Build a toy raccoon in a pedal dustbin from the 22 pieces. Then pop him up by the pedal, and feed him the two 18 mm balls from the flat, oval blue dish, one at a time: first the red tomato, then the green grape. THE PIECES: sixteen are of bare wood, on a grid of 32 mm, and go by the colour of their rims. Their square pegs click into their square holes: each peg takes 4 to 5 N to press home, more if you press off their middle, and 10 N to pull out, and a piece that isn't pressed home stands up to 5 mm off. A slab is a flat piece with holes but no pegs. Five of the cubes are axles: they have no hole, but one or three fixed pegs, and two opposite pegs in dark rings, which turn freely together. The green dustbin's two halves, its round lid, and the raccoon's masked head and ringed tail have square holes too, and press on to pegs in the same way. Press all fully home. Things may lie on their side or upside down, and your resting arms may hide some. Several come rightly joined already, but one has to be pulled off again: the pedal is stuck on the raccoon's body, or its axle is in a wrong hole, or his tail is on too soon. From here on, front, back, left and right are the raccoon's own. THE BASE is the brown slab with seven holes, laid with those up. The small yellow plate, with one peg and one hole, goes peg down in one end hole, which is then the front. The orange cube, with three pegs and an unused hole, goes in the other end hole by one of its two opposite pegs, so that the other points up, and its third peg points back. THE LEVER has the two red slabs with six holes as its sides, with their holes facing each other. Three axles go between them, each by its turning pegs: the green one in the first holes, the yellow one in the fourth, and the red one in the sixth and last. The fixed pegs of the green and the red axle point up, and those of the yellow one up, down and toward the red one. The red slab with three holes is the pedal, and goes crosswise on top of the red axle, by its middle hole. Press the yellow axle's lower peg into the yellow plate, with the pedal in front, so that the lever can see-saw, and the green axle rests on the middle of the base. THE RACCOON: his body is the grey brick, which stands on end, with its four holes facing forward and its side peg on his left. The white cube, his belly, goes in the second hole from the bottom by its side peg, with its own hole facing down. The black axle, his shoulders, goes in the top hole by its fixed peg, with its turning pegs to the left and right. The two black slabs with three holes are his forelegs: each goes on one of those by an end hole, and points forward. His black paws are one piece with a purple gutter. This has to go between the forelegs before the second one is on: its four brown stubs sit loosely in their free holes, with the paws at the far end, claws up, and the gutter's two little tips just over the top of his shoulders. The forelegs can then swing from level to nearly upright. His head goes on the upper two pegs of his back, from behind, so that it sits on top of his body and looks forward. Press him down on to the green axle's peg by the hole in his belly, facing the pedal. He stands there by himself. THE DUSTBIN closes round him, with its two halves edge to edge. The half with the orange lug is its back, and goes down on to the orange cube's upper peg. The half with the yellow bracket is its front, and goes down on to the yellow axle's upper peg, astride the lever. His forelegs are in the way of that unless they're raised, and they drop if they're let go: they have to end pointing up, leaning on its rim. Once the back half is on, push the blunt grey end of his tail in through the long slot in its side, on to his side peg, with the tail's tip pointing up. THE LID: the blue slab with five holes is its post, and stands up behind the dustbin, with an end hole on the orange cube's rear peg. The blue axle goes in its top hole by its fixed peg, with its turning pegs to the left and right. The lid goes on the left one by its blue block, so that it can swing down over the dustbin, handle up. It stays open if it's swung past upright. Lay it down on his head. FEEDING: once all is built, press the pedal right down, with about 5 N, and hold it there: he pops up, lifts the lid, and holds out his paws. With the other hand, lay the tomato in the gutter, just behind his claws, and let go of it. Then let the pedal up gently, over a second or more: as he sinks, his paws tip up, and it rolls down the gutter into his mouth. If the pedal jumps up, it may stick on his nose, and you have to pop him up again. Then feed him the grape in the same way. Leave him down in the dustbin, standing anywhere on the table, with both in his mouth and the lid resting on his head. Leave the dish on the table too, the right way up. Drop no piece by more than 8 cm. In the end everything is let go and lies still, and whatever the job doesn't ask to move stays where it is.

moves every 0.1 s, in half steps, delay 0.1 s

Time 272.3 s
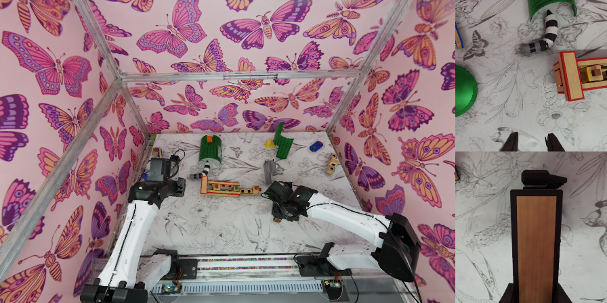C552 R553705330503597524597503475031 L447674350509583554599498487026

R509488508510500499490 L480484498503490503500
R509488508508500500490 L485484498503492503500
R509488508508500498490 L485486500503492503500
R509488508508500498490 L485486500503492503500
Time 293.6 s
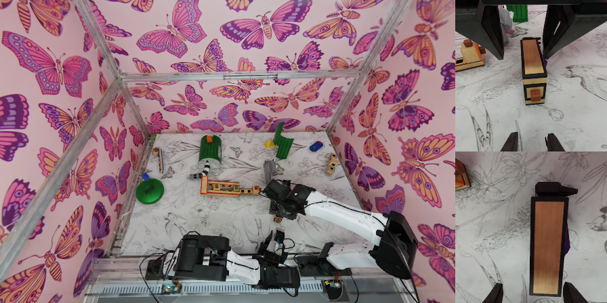C552 R550702333502596527597505476051 L546708311534533588593501463026

R473478542516480504500 L495500516497500509500
R466486561522476504500 L490500530495502518500
R464486565523476506500 L491500532496502522500
R457482578529476506500 L486494544492504528500
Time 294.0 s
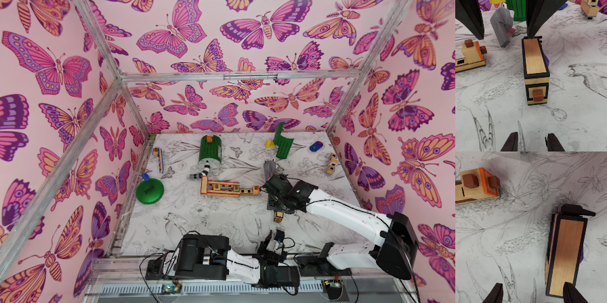C552 R547698338496594534599509486051 L545709313533534588593505464026

R453480587531474507500 L483488547487508533500
R456482580529476506500 L488482541488508529500
R457476586533478505500 L484476543487510531500
R455470591537476505500 L483476541483514534500
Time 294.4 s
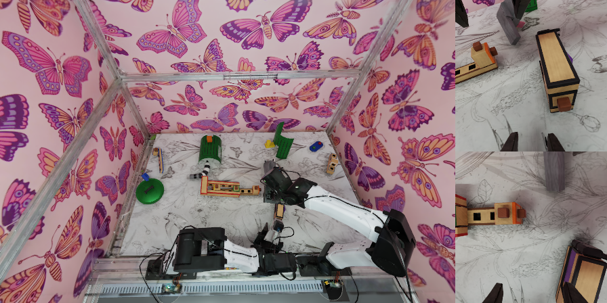C552 R542696348489589543599513498051 L541710320526542587591518464026

R459472584535480504500 L484478536484514530500
R463476593535482504500 L482474537482514529500
R466482602537486505500 L479476534482514529500
R469484606537488505500 L478478532480514529500
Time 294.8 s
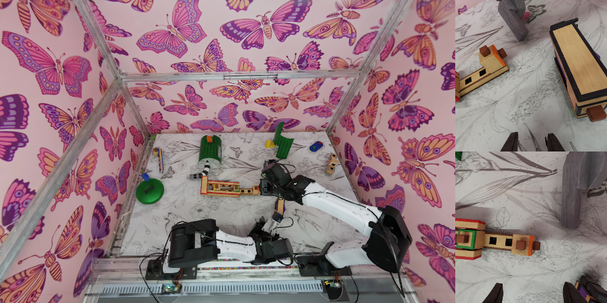C552 R539694357483583553599514509051 L537710326522550584587529460026

R474490608538490507500 L472476532480516529500
R480496606536492508500 L469474530478518530500
R484502605536494508500 L467474529477518528500
R492508603535494506500 L464472526477518526500
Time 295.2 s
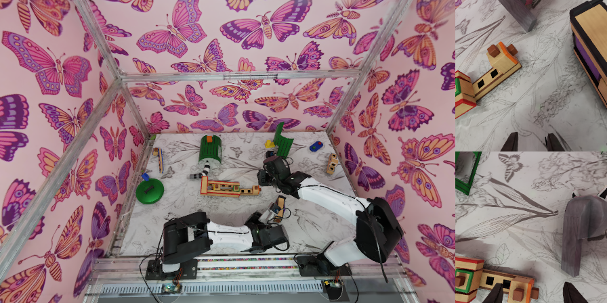C552 R538693373480573566598514514051 L531709333516561577578540452026

R497512599535492506500 L461472522474518525500
R502512596535494506500 L460472519474520525500
R510510593537494505500 L455470518472522523500
R513506592541494504500 L450468515472522523500
